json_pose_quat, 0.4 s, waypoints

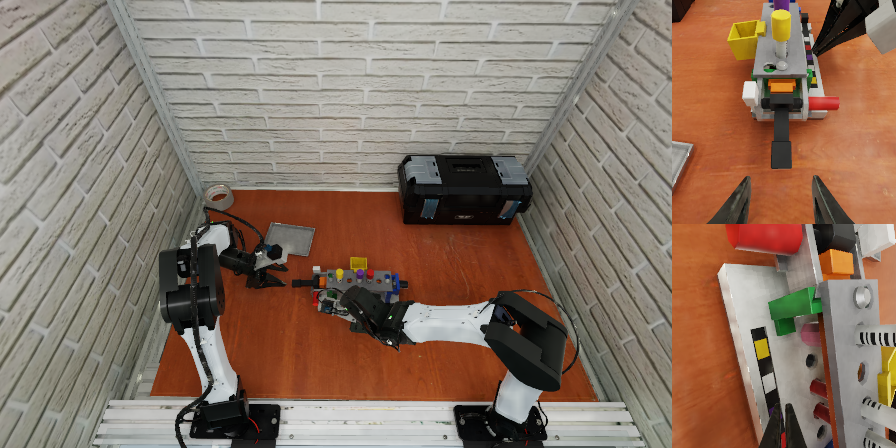R 275 23 52, 63 25 -74, 78 -17 60, 3. L 339 225 88, -2 -82 -57, -100 2 1, 42. Camera -118 80 895, 62 0 -78, 0 -100 1
{"right": {"position": [0.275, 0.023, 0.052], "rotation": [0.127, 0.686, 0.631, 0.339], "gripper": 0.003}, "left": {"position": [0.339, 0.225, 0.088], "rotation": [0.331, 0.622, -0.633, 0.321], "gripper": 0.042}}

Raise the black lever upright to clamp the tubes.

{"right": {"position": [0.278, 0.026, 0.047], "rotation": [0.126, 0.685, 0.633, 0.338]}, "left": {"position": [0.340, 0.222, 0.084], "rotation": [0.328, 0.620, -0.635, 0.322]}}
